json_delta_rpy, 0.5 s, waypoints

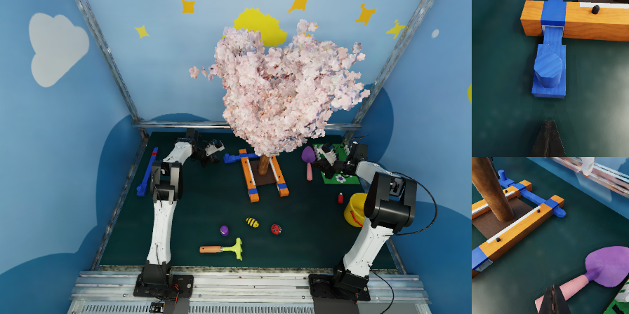R 474 -306 101, 53 67 -52, 78 -62 1, 0. L 555 153 20, 22 -70 -68, -95 -30 0, 0. Camera -126 62 870, 64 0 -77, 1 -100 1

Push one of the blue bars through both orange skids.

{"right": {"position": {"x": 48.8, "y": 51.3, "z": -25.3}, "rotation": {"roll": 3.0, "pitch": -0.7, "yaw": 10.0}}, "left": {"position": {"x": 0.0, "y": 0.6, "z": 1.1}, "rotation": {"roll": 0.5, "pitch": -0.3, "yaw": 0.1}}}
